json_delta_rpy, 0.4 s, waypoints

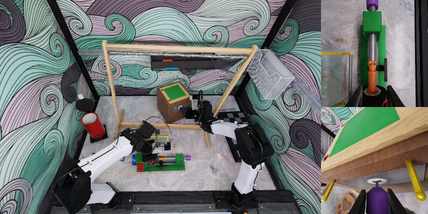R 479 -79 153, 72 58 -38, 37 -79 -49, 29. L 183 84 126, 1 -48 -88, -100 -3 0, 35. Camera -128 68 888, 65 0 -76, -1 -100 0

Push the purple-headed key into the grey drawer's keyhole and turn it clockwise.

{"right": {"position": {"x": 2.3, "y": -0.4, "z": -1.3}, "rotation": {"roll": 15.4, "pitch": 6.0, "yaw": 0.4}, "grip": 0.00}, "left": {"position": {"x": -0.1, "y": -0.1, "z": 0.0}, "grip": 0.37}}
